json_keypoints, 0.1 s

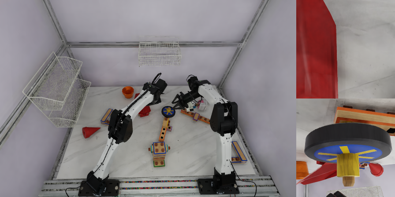R 450 -120 125, -2 73 -68, -99 6 9, 48. L 485 31 123, 48 10 -87, 26 -97 3, 29. Camera -127 62 878, 65 -1 -76, -2 -100 0
{"right": {"points": [452.1, -207.2, 207.4, 483.8, -121.8, 122.3, 416.4, -117.6, 128.4]}, "left": {"points": [427.7, 19.2, 227.3, 491.7, 7.4, 123.6, 479.3, 54.5, 122.0]}}

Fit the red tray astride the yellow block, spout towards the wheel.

{"right": {"points": [452.0, -207.2, 207.4, 484.0, -121.8, 122.3, 416.1, -117.5, 128.5]}, "left": {"points": [428.1, 20.5, 222.2, 491.9, 13.2, 118.0, 479.1, 59.8, 118.1]}}
